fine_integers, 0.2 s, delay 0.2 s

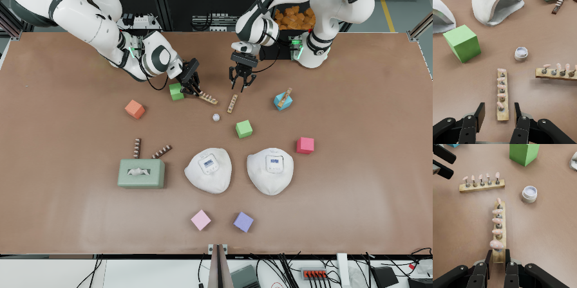R 242 -94 41, 28 52 -81, 88 -47 0, 22. L 234 109 67, 63 -26 -73, -38 -92 0, 46. Camera 872 2 1065, -32 0 -95, 0 100 0
24163,-9393,4092,-23313,-13986,-7583,2181,23367,10865,6707,27455,-5512,10784,4556

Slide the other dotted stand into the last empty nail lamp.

30991,-11056,7409,-25076,-11674,-8089,0,23171,10467,3379,27776,-5069,10642,4634
